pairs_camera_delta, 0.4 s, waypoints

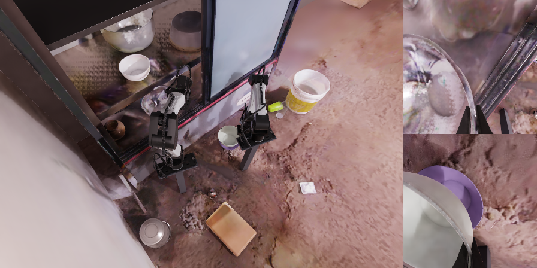R 282 14 1574, -20 51 84, 98 11 17, 3. L -121 -161 1175, -16 2 99, 92 37 14, 7. Camera 1488, 0 -51 -86

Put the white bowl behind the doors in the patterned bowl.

R: position x=-30 y=-18 z=-55 rotation rx=-1.6 ry=-2.1 rz=+2.1 grip=-3 | L: position x=+23 y=-9 z=-45 rotation rx=+6.5 ry=-2.1 rz=-4.0 grip=-7
